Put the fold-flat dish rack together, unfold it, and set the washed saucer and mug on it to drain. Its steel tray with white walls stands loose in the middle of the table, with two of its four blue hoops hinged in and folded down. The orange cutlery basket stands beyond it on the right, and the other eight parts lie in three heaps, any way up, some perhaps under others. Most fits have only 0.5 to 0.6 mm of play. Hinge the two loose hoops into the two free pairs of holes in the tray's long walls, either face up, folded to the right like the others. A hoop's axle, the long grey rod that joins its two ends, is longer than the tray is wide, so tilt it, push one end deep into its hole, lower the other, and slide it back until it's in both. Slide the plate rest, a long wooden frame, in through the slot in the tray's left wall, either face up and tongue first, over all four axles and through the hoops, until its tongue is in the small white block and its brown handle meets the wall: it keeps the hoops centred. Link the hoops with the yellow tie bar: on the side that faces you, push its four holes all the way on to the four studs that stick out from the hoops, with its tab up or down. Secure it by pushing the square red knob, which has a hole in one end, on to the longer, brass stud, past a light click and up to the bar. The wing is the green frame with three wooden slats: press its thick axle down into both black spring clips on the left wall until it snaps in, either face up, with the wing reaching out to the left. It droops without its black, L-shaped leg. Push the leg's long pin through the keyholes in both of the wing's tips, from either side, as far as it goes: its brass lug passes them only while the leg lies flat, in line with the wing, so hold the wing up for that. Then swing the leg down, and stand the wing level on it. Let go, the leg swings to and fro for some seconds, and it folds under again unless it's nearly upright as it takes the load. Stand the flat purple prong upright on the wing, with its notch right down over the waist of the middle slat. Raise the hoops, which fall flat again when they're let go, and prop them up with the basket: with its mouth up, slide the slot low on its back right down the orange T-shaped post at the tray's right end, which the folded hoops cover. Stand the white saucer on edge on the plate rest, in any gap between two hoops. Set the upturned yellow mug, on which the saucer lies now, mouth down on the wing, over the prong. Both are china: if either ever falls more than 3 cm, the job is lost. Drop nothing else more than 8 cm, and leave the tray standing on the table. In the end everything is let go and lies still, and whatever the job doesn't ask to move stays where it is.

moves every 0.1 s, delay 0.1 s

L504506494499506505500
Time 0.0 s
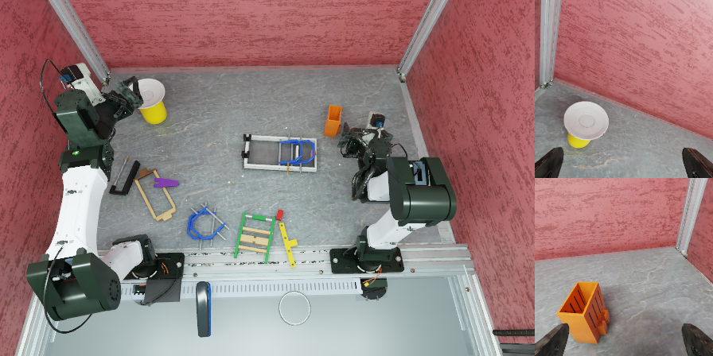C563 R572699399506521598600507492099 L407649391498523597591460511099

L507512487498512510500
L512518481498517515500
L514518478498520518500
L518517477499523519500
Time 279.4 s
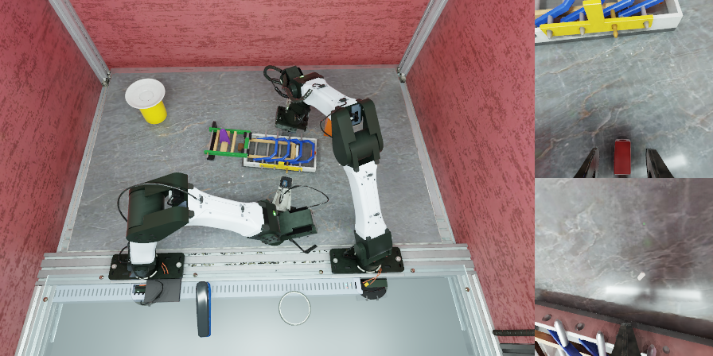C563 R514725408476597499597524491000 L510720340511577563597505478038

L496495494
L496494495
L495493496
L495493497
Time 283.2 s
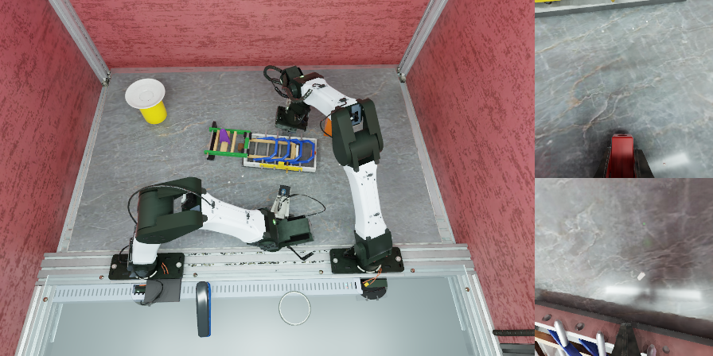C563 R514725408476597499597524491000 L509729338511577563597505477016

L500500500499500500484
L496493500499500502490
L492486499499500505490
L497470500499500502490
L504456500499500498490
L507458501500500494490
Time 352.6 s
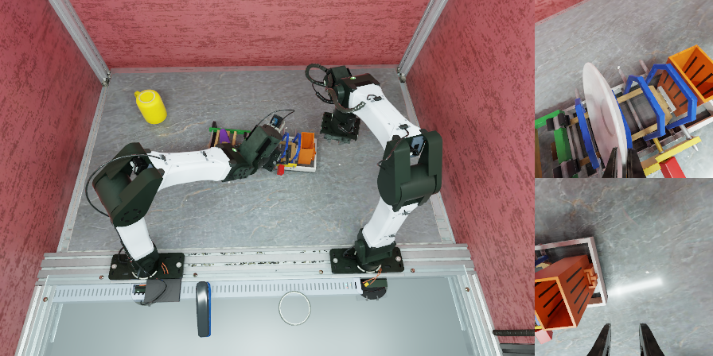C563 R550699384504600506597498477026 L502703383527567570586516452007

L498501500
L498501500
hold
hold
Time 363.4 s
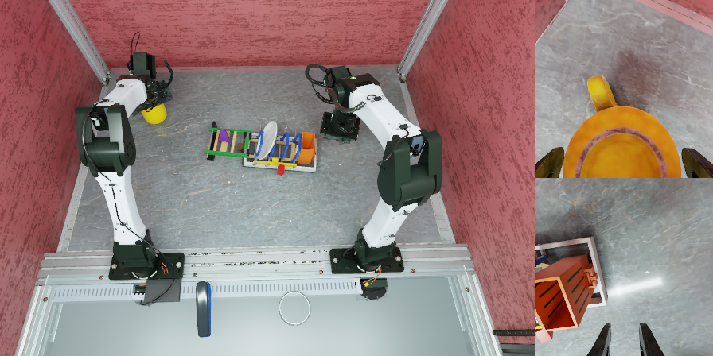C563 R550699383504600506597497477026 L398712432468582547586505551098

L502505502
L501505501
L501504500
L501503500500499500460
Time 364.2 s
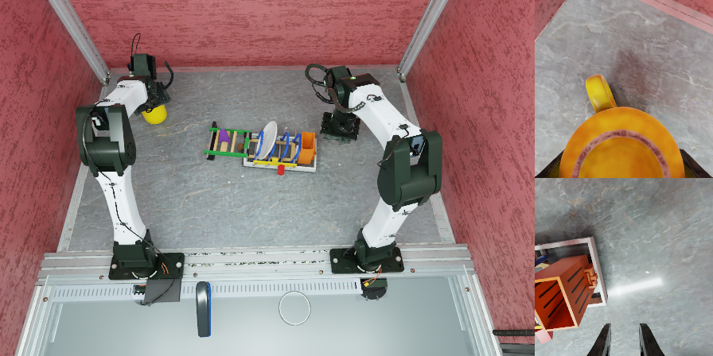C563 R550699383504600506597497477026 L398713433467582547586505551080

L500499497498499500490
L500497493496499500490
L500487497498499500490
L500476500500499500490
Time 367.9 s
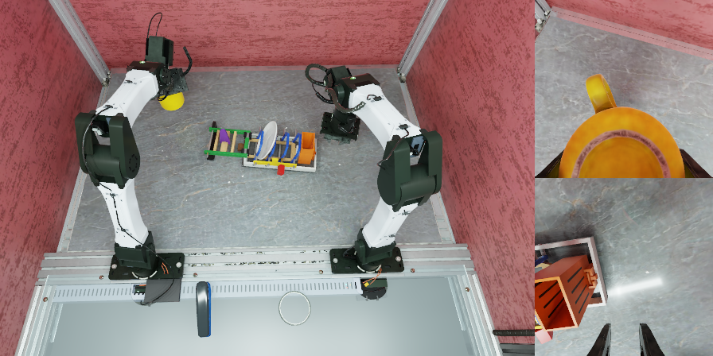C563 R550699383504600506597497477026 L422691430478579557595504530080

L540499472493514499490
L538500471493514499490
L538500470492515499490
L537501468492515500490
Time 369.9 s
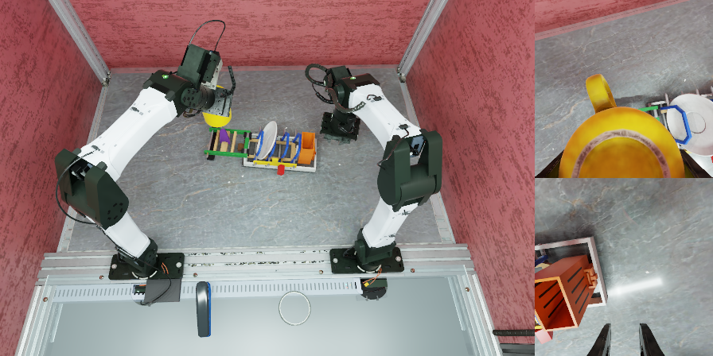C563 R550699383504600506597497477026 L463673398510580559597507475080

L507524495496503499490
L508522496496503499490
L508521496497503498490
L508518497497503498490
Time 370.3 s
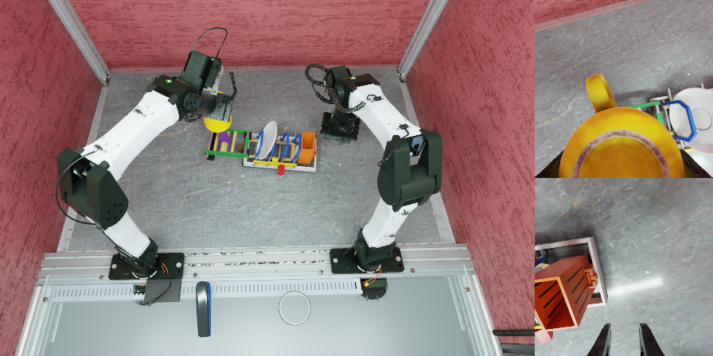C563 R550699383504600506597497477026 L463676397509581558596507475080

L508516497497503498490
L508514497496503498490
L507513496496503499490
L507514496496503499490
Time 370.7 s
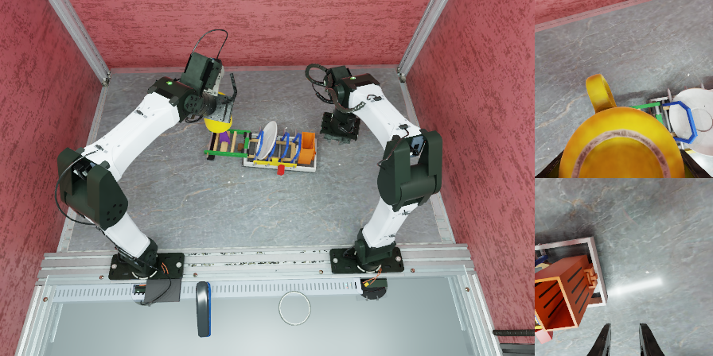C563 R550699383504600506597497477026 L463676398510581558596507474080

L507514496496503499490
L506513496496503499490
L504511497497502500490
L503508499
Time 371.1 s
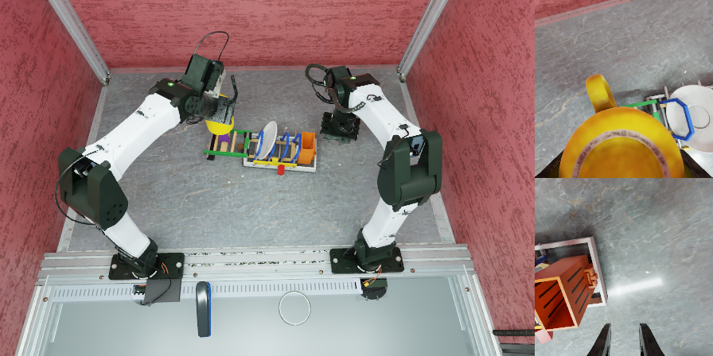C563 R550699383504600506597497477026 L465678397512582556596505472080

L501506500
L500505501
L500504501
L500504501
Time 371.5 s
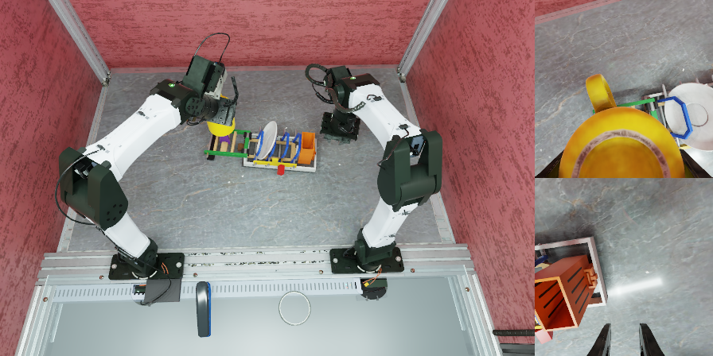C563 R550699383504600506597497477026 L465679396513582556596505471080

L499504501
L499504501
L499503501
hold
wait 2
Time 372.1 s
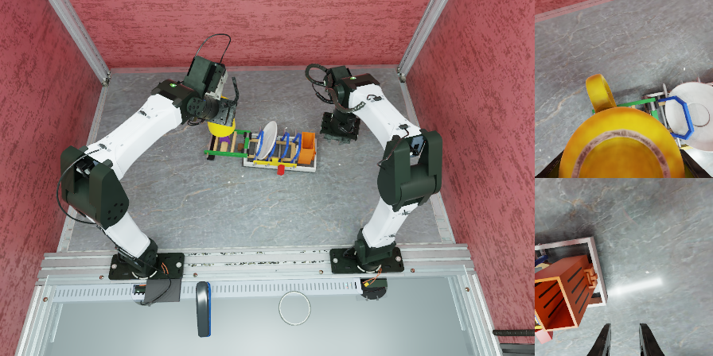C563 R550699383504600506597497477026 L465680397512582555596505471080

hold
L500502502501499499490
L501504503
L501506504502499499490
L502506505503499498490
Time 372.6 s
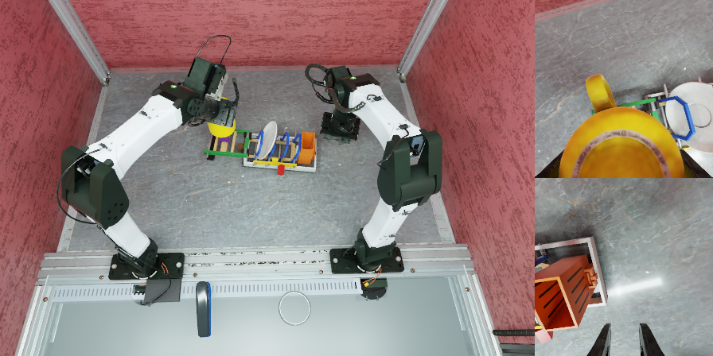C563 R550699383504600506597497477026 L465681397512582556596505471080

L502511505503499498490
L501514505502499498490
L501517503
L501519503502499499490
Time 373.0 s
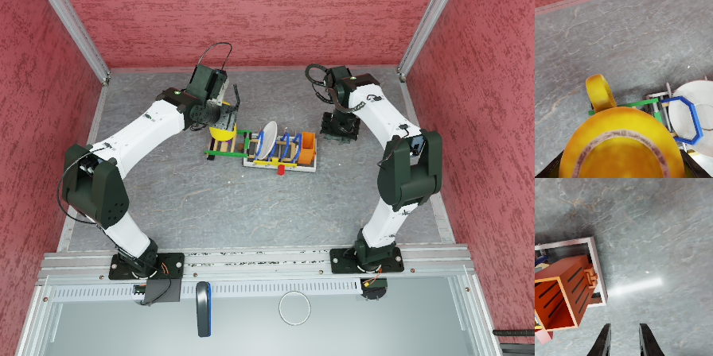C563 R550699383504600506597497477026 L466687397513582556596505471080

L501520502
L500517502501499499490
L501511503
L501507504
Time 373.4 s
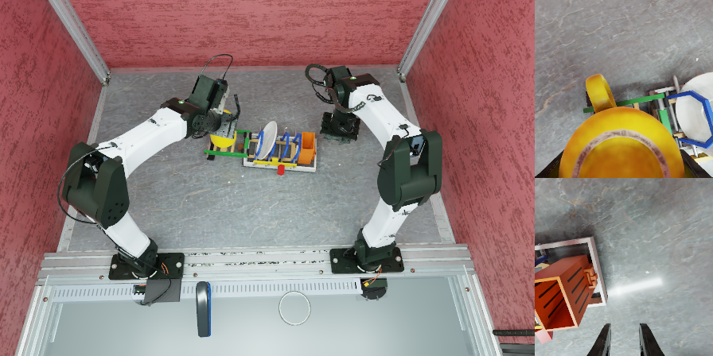C563 R550699383504600506597497477026 L465694396512583555596505471080

L501506504
L501504503
L500505502500499500490
L500505502
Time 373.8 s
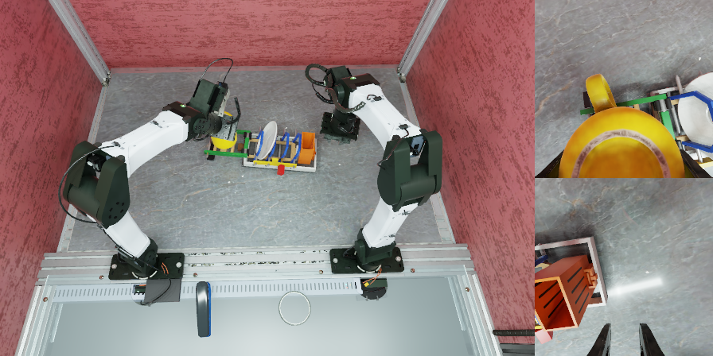C563 R550699383504600506597497477026 L465696397513582556596505471080

L500505501
L500505501
L499505501
L500505501
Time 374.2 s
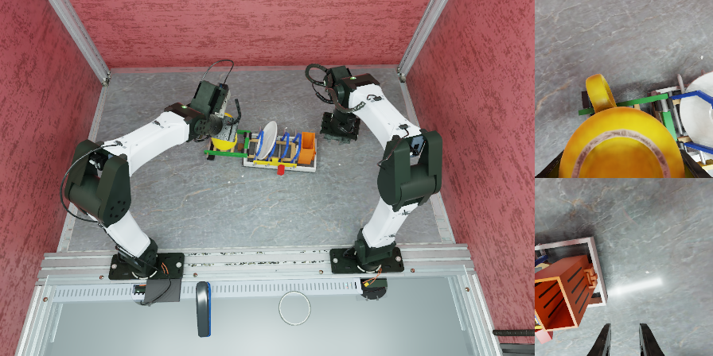C563 R550699383504600506597497477026 L465698397512582555596505471080

L499505500
L499505500
L499503500
L499502500
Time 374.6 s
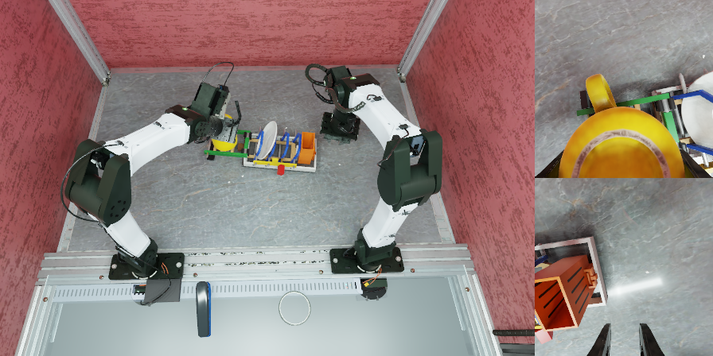C563 R550699383504600506597497477026 L465699397513582556596505471080

L499502499
L499502499
L499502499
L499502499
L499502499
L499502499
L499502499
L499502499
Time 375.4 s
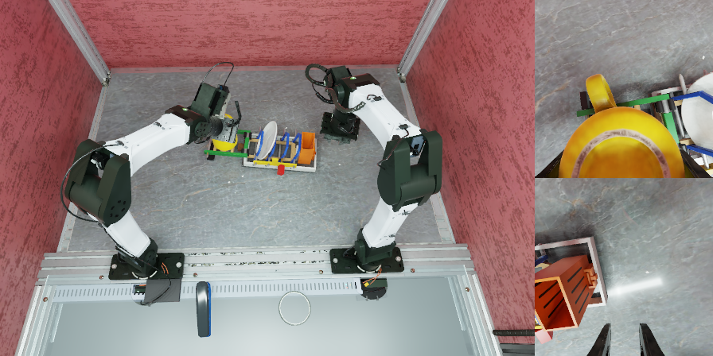C563 R550699383504600506597497477026 L465699397513582556596505471080

L499502499
L499502499
L499502499
L499502499499500501519
L499502499499500501519
L499501499499500501518
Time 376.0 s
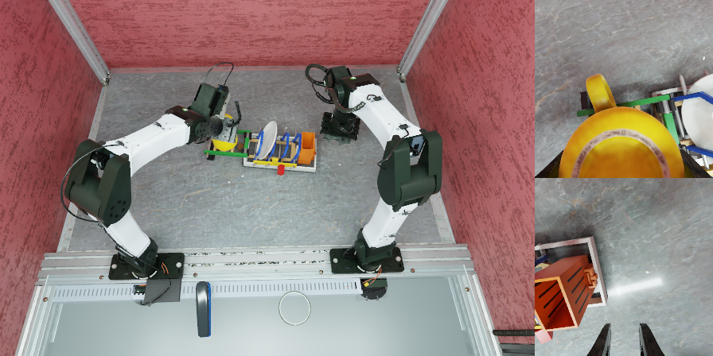C563 R550699383504600506597497477026 L465699397512581557596505472089

L499502497
L499503496
L499503496497501501500
L495495489495500502500
L492487481493500503500
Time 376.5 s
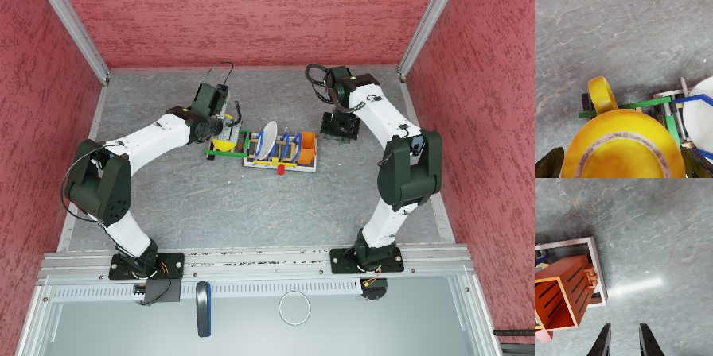C563 R550699383504600506597497477026 L465700397511582556596506472098

L492474481494500502500
L495460483
L499448490503501498500
L502445493505501496500
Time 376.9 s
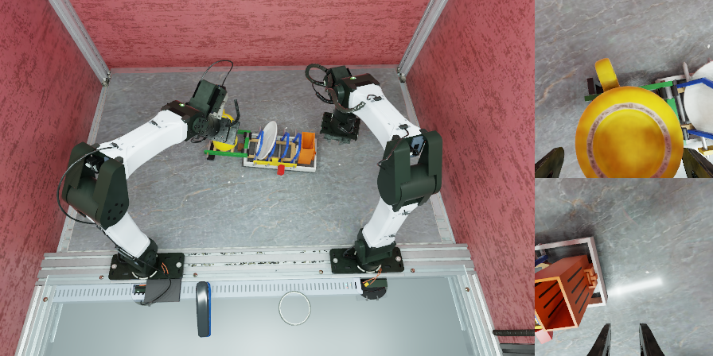C563 R550699383504600506597497477026 L463693393509585552596507472098

L502460495504501497500
L500475496502500498500
L499488495
L499491496
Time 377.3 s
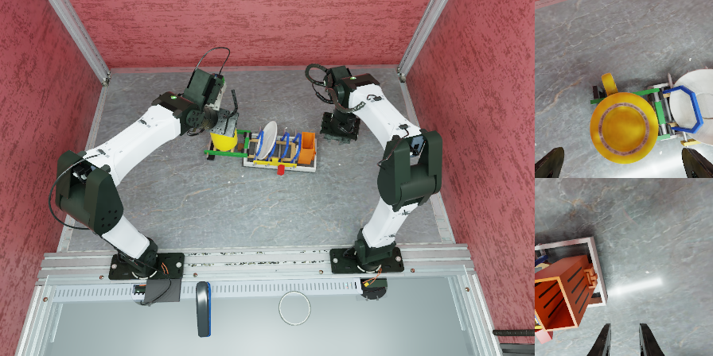C563 R550699383504600506597497477026 L464686392511583554596506472098

L500489498
L501489499
L501488499
L501489500503500498500
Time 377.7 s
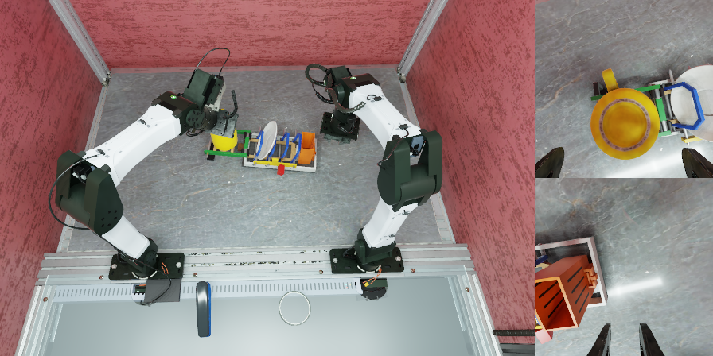C563 R550699383504600506597497477026 L463685392511584554596506472098

L501493500
L501497500
hold
L500502501
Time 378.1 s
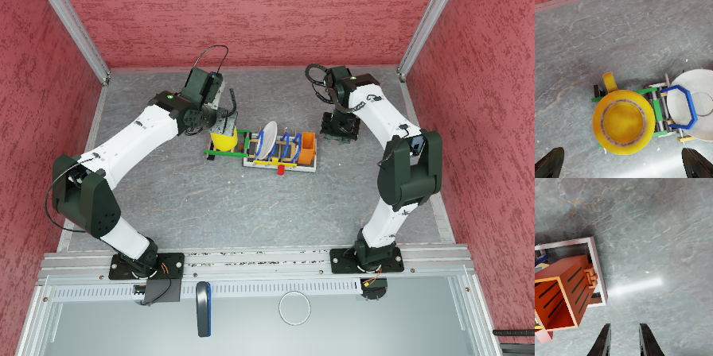C563 R550699383504600506597497477026 L464683391512582556596505472098

L500502501
L500502501
L500502501
L500502501
L500502501
L499503501
L499503500
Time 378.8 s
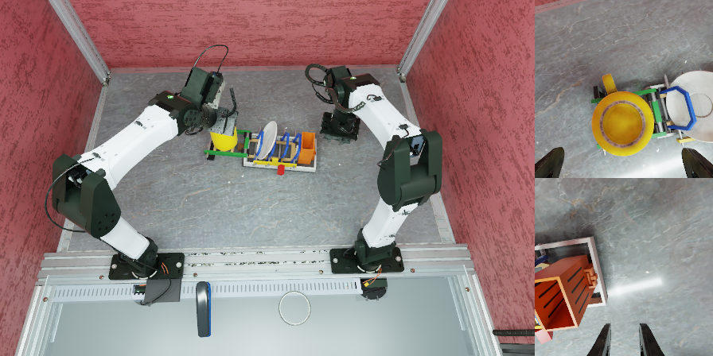C563 R550699383504600506597497477026 L464682392512582556596505472098

L499503500
L499503499
L499503499
L499503500
L499502500
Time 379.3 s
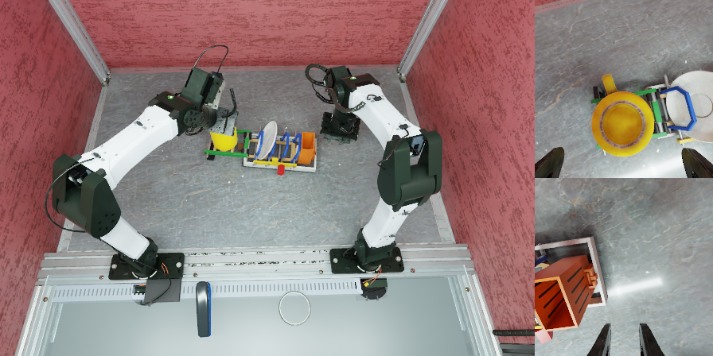C563 R550699383504600506597497477026 L464683392512582556596505472098

hold
hold
hold
hold
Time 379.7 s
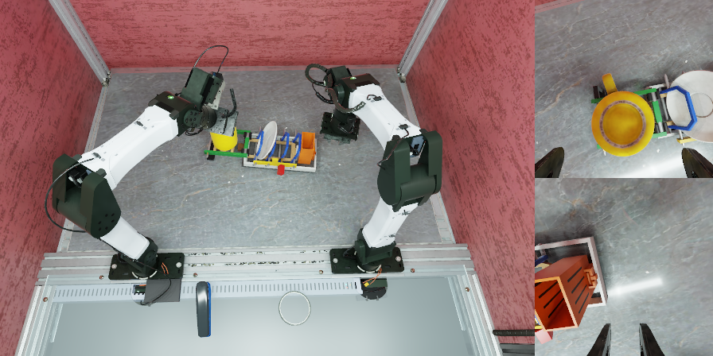C563 R550699383504600506597497477026 L464683392512582556596505472098

hold
hold
hold
hold
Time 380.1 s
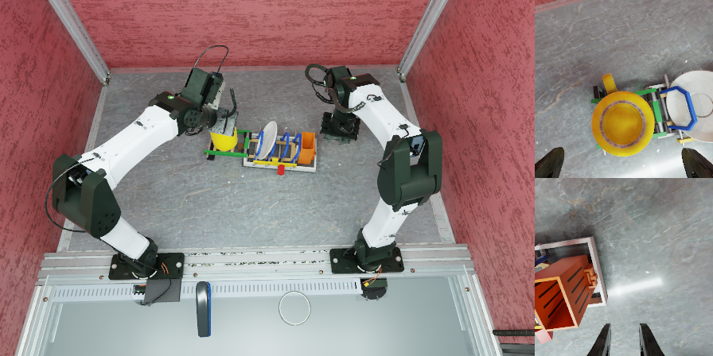C563 R550699383504600506597497477026 L464683392512582556596505472098

hold
hold
hold
hold
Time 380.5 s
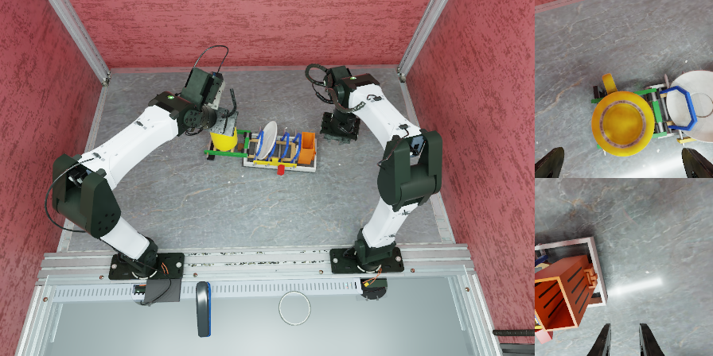C563 R550699383504600506597497477026 L464683392512582556596505472098

done
